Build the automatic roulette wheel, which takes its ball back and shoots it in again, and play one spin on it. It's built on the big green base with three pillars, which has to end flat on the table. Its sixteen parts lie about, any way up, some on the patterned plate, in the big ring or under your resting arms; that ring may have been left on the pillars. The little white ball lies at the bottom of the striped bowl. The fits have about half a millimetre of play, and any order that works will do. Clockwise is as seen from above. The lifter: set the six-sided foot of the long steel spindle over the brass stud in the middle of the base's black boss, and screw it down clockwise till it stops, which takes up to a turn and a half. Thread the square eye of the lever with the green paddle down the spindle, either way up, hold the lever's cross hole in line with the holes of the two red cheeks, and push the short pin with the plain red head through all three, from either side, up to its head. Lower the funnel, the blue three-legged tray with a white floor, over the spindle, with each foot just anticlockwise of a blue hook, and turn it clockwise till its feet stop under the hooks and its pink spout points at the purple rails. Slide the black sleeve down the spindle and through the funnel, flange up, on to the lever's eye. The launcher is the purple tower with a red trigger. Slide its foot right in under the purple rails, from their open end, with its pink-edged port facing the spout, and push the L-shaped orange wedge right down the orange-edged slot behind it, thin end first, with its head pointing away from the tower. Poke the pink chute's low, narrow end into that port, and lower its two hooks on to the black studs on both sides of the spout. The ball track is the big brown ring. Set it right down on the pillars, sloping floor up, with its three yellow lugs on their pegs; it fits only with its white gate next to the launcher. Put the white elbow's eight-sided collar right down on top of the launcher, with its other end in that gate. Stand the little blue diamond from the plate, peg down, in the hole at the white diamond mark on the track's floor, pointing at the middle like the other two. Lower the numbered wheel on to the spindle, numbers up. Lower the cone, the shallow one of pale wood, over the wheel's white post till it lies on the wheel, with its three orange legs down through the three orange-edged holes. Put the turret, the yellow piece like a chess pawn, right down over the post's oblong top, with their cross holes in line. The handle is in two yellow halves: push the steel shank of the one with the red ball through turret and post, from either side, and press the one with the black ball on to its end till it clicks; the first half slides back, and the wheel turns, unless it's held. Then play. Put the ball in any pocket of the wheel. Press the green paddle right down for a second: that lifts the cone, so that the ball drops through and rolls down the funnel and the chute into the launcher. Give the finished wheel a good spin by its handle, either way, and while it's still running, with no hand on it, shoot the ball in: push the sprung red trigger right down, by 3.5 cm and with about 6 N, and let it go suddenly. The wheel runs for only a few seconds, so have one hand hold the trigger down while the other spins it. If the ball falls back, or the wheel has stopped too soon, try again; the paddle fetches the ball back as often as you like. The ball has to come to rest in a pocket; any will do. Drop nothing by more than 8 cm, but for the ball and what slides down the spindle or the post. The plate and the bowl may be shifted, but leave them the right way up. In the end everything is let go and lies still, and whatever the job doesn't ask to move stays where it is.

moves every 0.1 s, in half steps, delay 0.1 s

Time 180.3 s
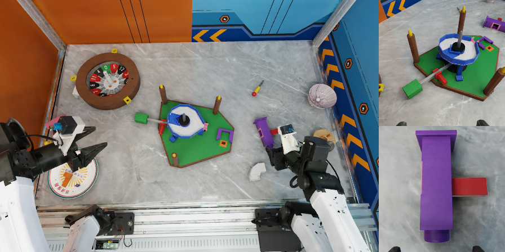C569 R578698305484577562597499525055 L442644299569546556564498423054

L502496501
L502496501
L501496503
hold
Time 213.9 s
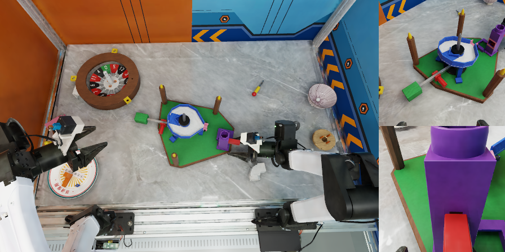C569 R535697305406531515517501599044 L442643299570544556563498423054

R478516532504510495500
R487526523497512490500
R498532518491514488500
R507536526488516485500
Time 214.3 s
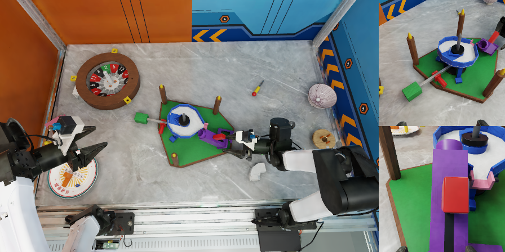C569 R531694308405527516515495599044 L442643299570544556563498423054

R513538535491518484500
R515538542491518484500
R517538547491518484500
R518538549490518486500
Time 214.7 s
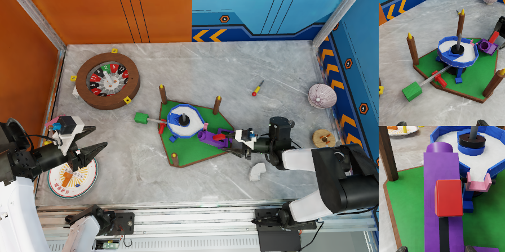C569 R531695309405528516516496599044 L442643299570544556563498423054

R518528545494514487500
R516516549499510491500
R516508550501510492500
R516510550503508492500
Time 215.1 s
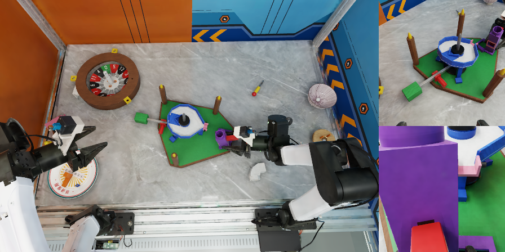C569 R531698312406531516518501598044 L442643299570544556563498423054

R518510551505510491500
R517510553508512490500
R519510558509514488500
R522510563511514487500
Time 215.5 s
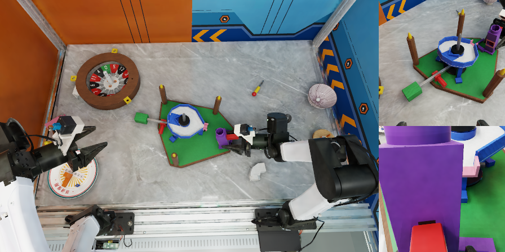C569 R531698312405530513515504599044 L442643299570544556563498423054

R521508565511514487500
R522510563514516486500
R522510563516518485500
R522510563518518485500
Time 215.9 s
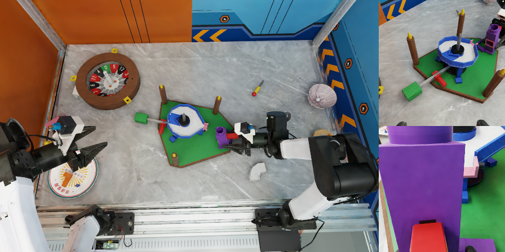C569 R531698312405529511514507599044 L442643299570544556563498423054

R522510563518518485500
R522510563518518485500
R520510561519518483500
R520508561519518483500
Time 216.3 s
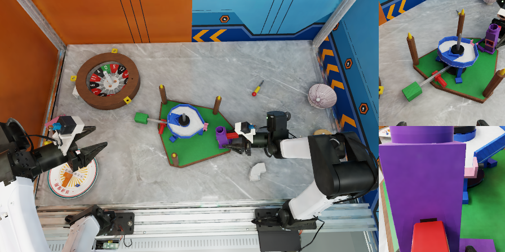C569 R531698312404528510513508599044 L442643299570544556563498423054

R520508561519518483500
R520510561519518483500
R520510561519518483500
R521510559518518481500
R519510558518518481500
R512508530514514486500
R508506507509512488500
R505506498508510490500
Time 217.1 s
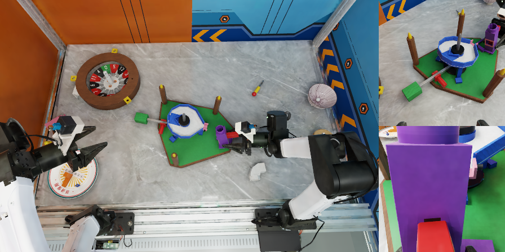C569 R531697312404527510513508599044 L442643299570544556563498423054

R507510498510516484500
R506510500511518483500
R507508505509516486500
R504504508506512489500
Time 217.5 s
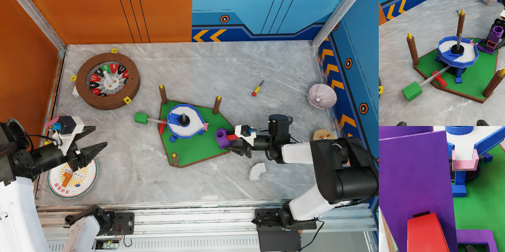C569 R533699311407532517519503598044 L442643299570544556563498423054

R503502520507510492500
R507502532508510490500
R507502532510510491500
R510500538510510491500
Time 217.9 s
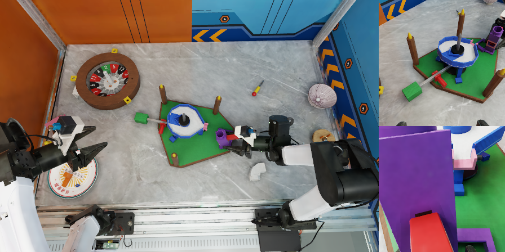C569 R533699312407532518520502598044 L442643299570544556563498423054

R508502541508510490500
R508502548508508490500
R511504551508510490500
R512506549510510491500
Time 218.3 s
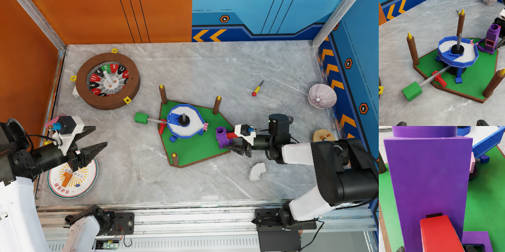C569 R532698312407532517519503598044 L442643299570544556563498423054

R515506552510512489500
R515506557513512488500
R517506557513514488500
R518508562516514487500
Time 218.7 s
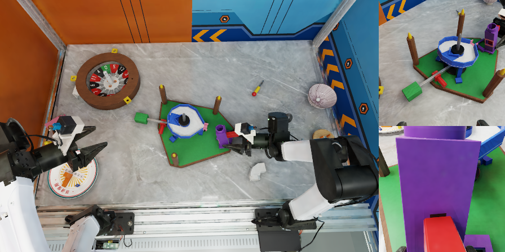C569 R532698312406530514516506598044 L442643299570544556563498423054

R520508567516516485500
R520508567517516483500
R520508567519518483500
R520508567521518482500
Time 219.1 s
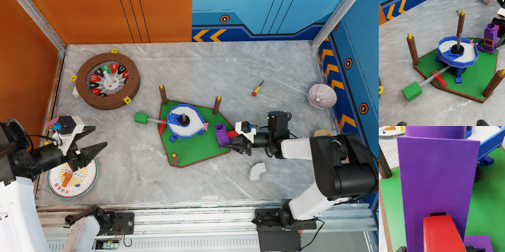C569 R532698313405529512515509598044 L442643299570544556563498423054

R520508567521518482500
R520508567521518482500
R521508565522518480500
R521508565522518480500
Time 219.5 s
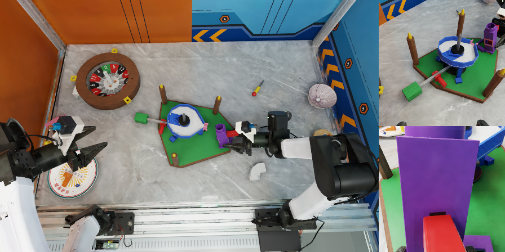C569 R532698313405529511515509598044 L442643299570544556563498423054

R520508567524518481500
R520508567522518480500
R519508564522520480500
R519508564522520480500
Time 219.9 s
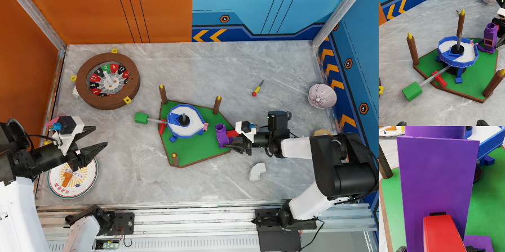C569 R532698313405529511514509599044 L442643299570544556563498423054

R513506539516514487500
R507504515512510490500
R504504501507508492500
R506508502511514487500
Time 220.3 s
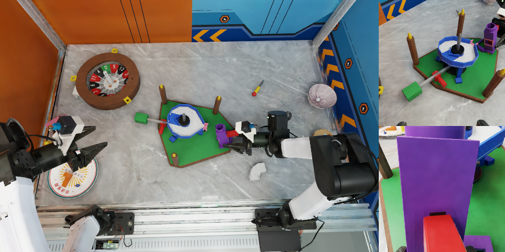C569 R532698313405529512515508599044 L442643299570544556563498423054

R505510504514518484500
R505506508512516485500
R504502512510512489500
R507500528510510491500
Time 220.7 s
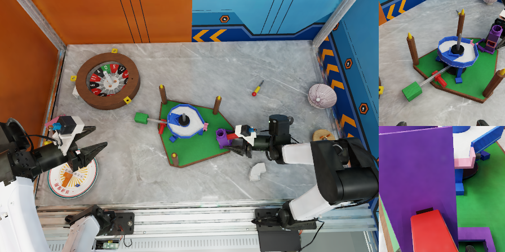C569 R533699312407532517520504598044 L442643299570544556563498423054

R510502538510512489500
R511502540512512490500
R510502544510510489500
R509500550510510489500
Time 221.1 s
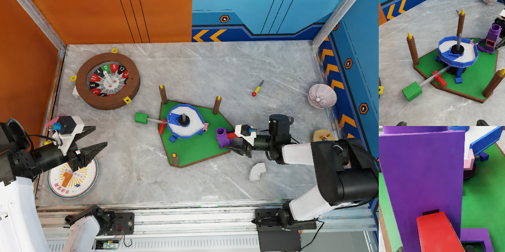C569 R533698312407532518520503598044 L442643299570544556563498423054

R512502555510510489500
R512504560512512490500
R515504559515512488500
R518506562516514487500
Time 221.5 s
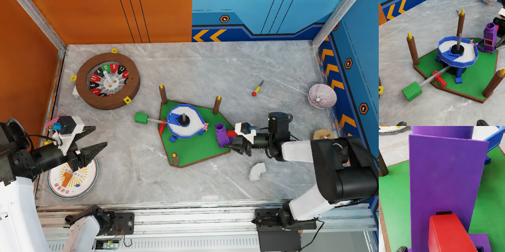C569 R532698313406530515517506598044 L442643299570544556563498423054

R520506569516516485500
R520506569518516485500
R520506569519516483500
R520506569521518482500
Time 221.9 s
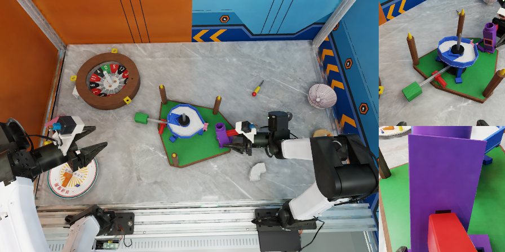C569 R532698313405529512516509598044 L442643299570544556563498423054

R520506569524518481500
R520506567524518481500
R520506567524518481500
R520506569524518481500
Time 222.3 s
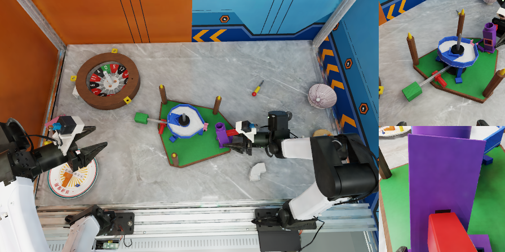C569 R532698313405529512515509598044 L442643299570544556563498423054

R520506567524518481500
R520506567524518481500
R520506567524518481500
R520506567524518481500
R516506555518516485495
R512504543515512488495
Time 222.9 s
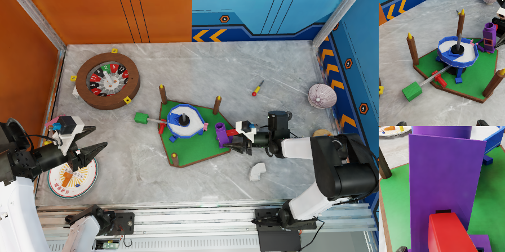C569 R532697313405529512515509598044 L442643299570544556563498423054

R512504538512510490494
R509504533512510490494
R509506529510508491494
R508506524507508492494
